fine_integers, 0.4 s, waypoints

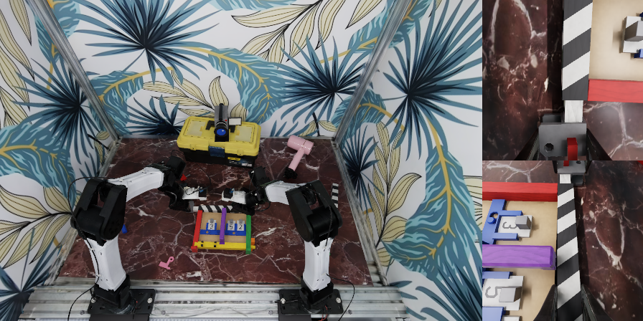R 329 -45 27, 2 70 -71, 100 0 2, 22. L 340 138 28, -1 -31 -95, -100 -2 1, 42. Camera -109 -63 898, 62 -1 -79, 0 -100 2
32950,-4546,2728,-17654,-17818,-7444,2167,33952,13754,2761,20719,-20206,3151,4164

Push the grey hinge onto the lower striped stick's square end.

32877,-4287,2711,-17559,-17530,-7316,947,33944,12897,2741,20592,-20179,3305,3084
